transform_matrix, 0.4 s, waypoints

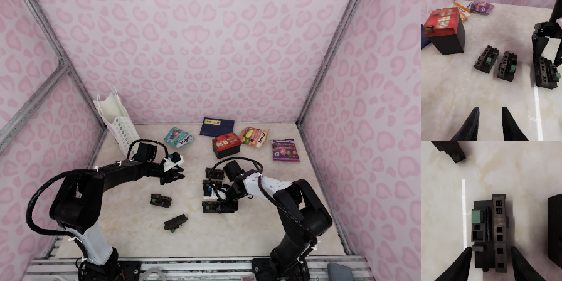R 235 -95 28, -5 48 -87, 100 -3 -8, 52. L 358 72 90, 17 -82 -55, -98 -21 2, 31. Camera -121 -61 880, 65 0 -76, -1 -100 -1
right matrix: 0.063 0.997 -0.053 0.235 0.875 -0.030 0.484 -0.095 0.480 -0.077 -0.874 0.028; gripper: 0.052
left matrix: 0.129 -0.977 0.167 0.358 -0.534 -0.210 -0.819 0.072 0.836 0.016 -0.549 0.090; gripper: 0.031

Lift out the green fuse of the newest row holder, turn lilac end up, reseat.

right matrix: -0.040 0.999 0.006 0.239 0.602 0.020 0.798 -0.093 0.797 0.036 -0.603 0.035
left matrix: 0.127 -0.978 0.167 0.358 -0.533 -0.209 -0.820 0.072 0.837 0.016 -0.548 0.090; gripper: 0.032
